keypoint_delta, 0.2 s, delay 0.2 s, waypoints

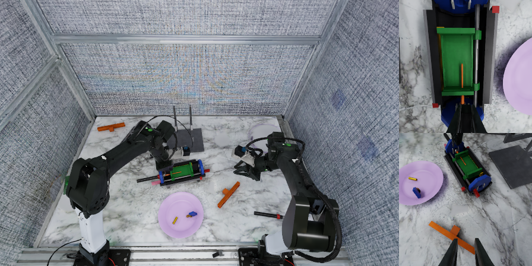R 155 717 415, -73 66 18, 24 0 97, 22. L -126 775 456, 24 97 3, 24 -3 -97, 11. Camera 887, 0 76 65, 100 -1 0

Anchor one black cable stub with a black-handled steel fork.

R499500500502500504500500495 L499492501507498518512496496
